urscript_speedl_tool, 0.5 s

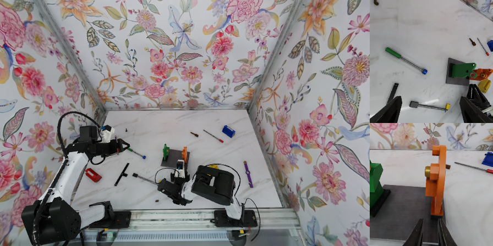R -15 852 379, 13 26 96, 99 -4 -12, 20. L -329 711 418, 43 75 50, 87 -50 0, 78. Camera 901, 0 77 64, 100 0 0

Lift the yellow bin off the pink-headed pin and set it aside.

speedl(in_tool([0.080, -0.048, -0.057, 0.03, -0.21, -0.65]), a=5) # right
rq_move(201) # right
speedl(in_tool([0.001, -0.001, -0.001, 0.00, 0.00, 0.00]), a=5) # left
rq_move(38) # left
